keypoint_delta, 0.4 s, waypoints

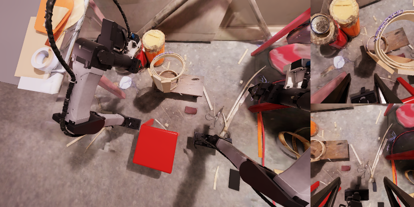R 415 413 123, 12 88 46, 97 -1 -23, 93. L -143 422 293, 24 88 41, 87 -1 -50, 50. Camera 730, -10 98 19, 99 11 0

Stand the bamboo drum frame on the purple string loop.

L561510586536485436599486484
